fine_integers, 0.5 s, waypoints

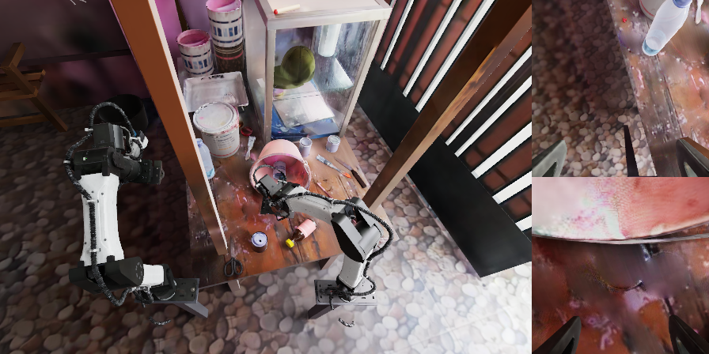R 290 -71 56, 33 1 -94, -13 -99 -6, 76. L 281 347 304, 48 -3 -88, -3 -100 1, 93. Camera -172 -15 973, 56 -1 -83, 1 -100 2
28973,-7143,5569,-30546,2079,-5140,7596,28140,34746,30404,30228,-458,7783,9349

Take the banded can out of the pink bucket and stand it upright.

36138,-7913,8242,-28693,169,-12647,7538,28129,34704,30384,30212,-464,7893,9376
